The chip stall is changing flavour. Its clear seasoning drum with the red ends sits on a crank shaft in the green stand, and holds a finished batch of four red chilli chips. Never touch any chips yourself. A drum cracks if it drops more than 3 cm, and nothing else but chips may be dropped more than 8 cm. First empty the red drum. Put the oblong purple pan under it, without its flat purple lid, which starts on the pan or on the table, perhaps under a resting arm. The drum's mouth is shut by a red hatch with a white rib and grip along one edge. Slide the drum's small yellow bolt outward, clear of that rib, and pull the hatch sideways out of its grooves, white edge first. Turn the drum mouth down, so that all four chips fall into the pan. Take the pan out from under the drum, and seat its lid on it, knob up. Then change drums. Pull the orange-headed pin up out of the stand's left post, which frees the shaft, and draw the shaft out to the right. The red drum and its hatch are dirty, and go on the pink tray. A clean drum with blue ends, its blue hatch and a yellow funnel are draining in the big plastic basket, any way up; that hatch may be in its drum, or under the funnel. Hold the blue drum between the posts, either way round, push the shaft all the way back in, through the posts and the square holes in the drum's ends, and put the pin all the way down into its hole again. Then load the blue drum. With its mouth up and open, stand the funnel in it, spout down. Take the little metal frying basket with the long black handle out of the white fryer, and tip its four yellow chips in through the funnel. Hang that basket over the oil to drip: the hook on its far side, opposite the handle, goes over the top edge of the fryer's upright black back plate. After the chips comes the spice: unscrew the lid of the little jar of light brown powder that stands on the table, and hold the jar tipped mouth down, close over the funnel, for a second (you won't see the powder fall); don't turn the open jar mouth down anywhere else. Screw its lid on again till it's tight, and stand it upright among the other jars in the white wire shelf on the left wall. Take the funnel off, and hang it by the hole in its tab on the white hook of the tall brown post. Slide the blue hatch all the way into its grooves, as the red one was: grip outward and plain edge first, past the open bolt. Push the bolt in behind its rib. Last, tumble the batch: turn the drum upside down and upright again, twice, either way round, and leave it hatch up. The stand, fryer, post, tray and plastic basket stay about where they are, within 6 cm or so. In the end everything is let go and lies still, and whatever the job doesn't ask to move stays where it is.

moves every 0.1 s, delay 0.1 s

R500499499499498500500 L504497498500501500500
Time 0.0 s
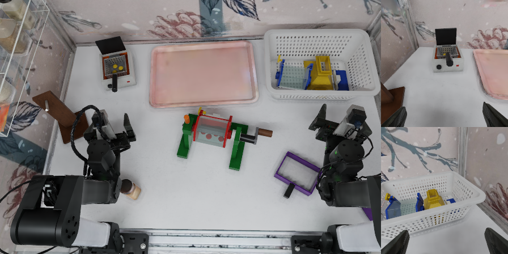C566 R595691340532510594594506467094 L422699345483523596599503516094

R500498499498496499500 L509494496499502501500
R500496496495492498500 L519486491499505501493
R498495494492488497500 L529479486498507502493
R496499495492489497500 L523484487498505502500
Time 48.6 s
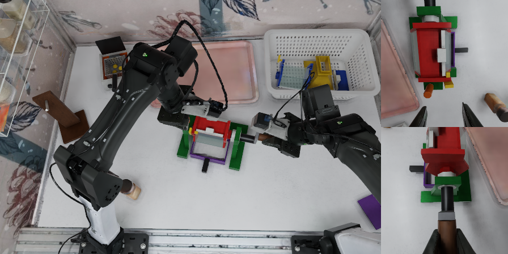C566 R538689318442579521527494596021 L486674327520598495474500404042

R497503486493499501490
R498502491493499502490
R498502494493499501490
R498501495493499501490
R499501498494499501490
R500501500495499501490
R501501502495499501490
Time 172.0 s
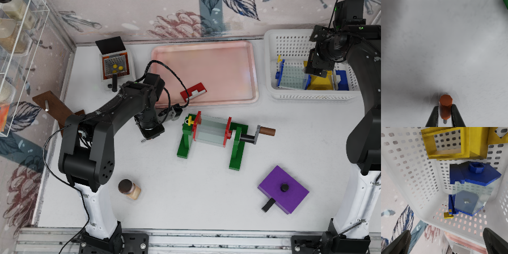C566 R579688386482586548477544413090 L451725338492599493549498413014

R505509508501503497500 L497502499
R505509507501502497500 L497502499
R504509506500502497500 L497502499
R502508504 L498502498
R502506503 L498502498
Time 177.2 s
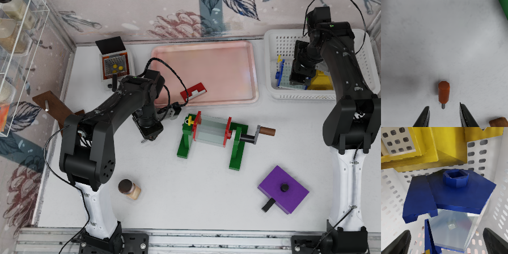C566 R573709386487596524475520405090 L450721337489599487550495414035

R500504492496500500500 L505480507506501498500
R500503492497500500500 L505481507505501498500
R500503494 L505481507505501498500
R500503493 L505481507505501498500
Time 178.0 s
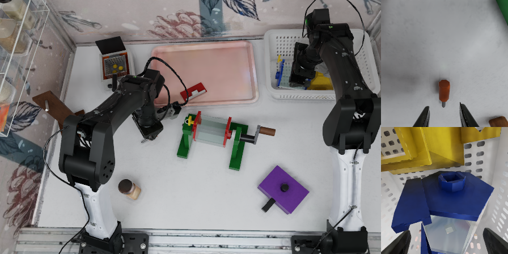C566 R573711385487597522475518405090 L450720337489599489550496414035

R500498495 L503489504503500498500
R500498495 L501496501
R500498495
R500497496
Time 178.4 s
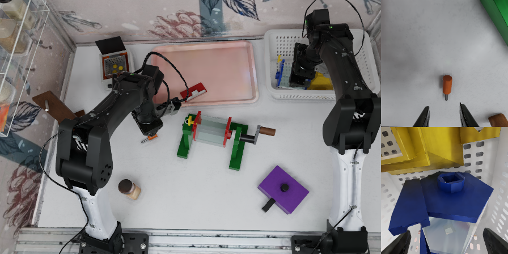C566 R573711385487597521475518405090 L451716339490599493550498413035

R500496496
R500496496
R500496497
R500495497
R500495498
R500495497
R500494498
R500495498
R500494498
R500494498
R500494498
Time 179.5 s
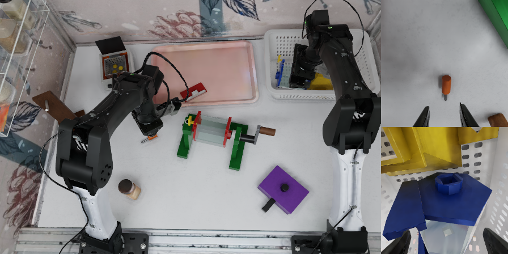C566 R573712385487597521475517405090 L451716338491599492550498413035

R500494498
R500494498
R500494498
R500494498
R500494498
R500494498
R500494498
R500494498
R500494498
R500494498
R500494498
R500494499
R500493500
R500493500
R500493500
R500493501
R500493500
R500492500
R500492501
R500492501
R500492501
R500492501
R500492501
R500492501
R500492501
R500492501
R500492501
R500492501
R500492501
R500492501
R500493501
R500493501
R500493501
R500495501
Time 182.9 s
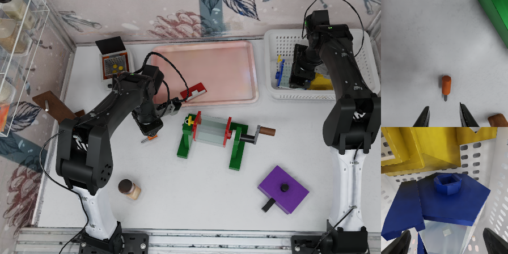C566 R573712384487597520475517405090 L451716339491599492550498413036

R500495500
R500495501
R500495501
R500496501
R500496501
R500496501
R500496501
R500496501
R500496501
R500496501
R500497501
R500498501
R499500502
R499502502
R499505503
R499508503
R498511503
R498514503
R498517502
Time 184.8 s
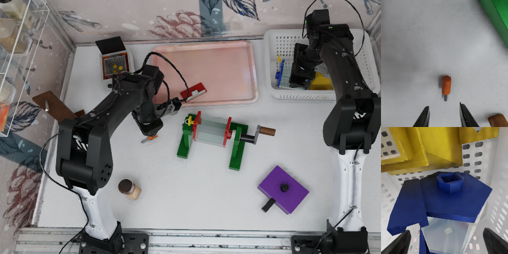C566 R573711385487597522475518405090 L451716339491599492550498413036

R498521501
R498522501
R497522502
R498520502
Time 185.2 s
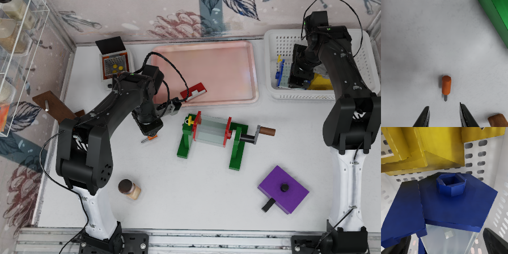C566 R573713385487597522475519405090 L451716339491599492550498413036

R498523501
R498526500497500500500
R499525500496500500500
R498527500497500500500
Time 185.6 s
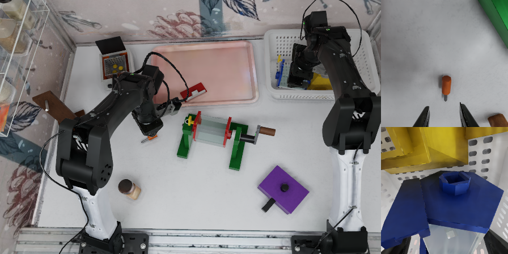C566 R572713386487596523475520405090 L451716339491599492550498413036

R498529501497500500500
R498530501497500500500
R498530501497500500500
R499529501497500500500
R499529501497500500500
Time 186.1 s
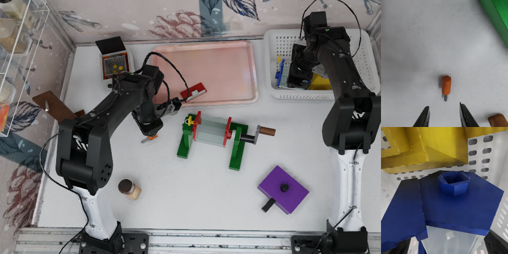C566 R572713386487596523475519405090 L451716339491599492550498413036

R499529501497500500500
R499528501497500500500
R499528501497500499500
R499528501497500499500
R500528501497500500500
R499528501497500500500
R499528501497500499500
R499528501497500500500
R499528501497500500500
R499528501497500499500
R499528501497500499500
R500500500500500500500
hold
hold
hold
hold
R500500500
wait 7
R500500499
R500500497499500500500
R501500494
R500501492498501500500
R501501491497501500500
R500503495
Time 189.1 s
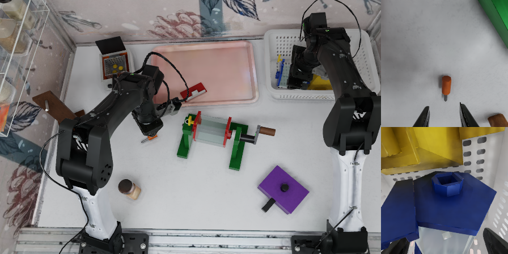C566 R572713385487597522475518405090 L451716339491599492550498413036

R500506496
R500508497
R499510498
R499509500
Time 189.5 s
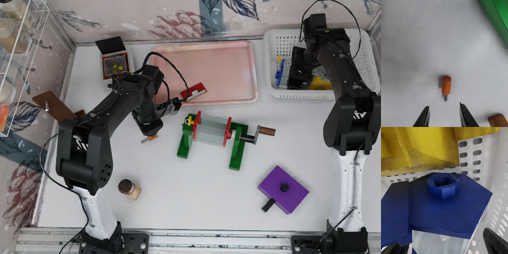C566 R572714384487597521475517405090 L451716339491599492550498413036

R499509500
R499510499
R500510499
R500510498
